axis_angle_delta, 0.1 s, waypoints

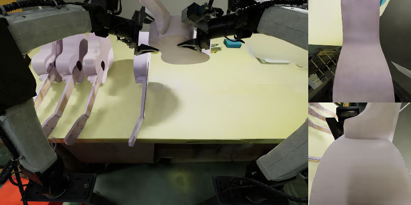R 407 -87 316, 38 84 -39, 78 -7 62, 65. L 420 -1 305, 20 -92 -33, 76 -7 65, 93. Camera -90 -1 549, 64 1 -77, 2 -100 0

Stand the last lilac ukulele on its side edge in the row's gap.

right position: 0.0 0.0 -0.3; rotation: -0.66 0.62 -0.42 0.7; gripper: 2.4
left position: 1.2 -0.6 -1.7; rotation: 0.55 0.63 0.56 1.9; gripper: 9.4
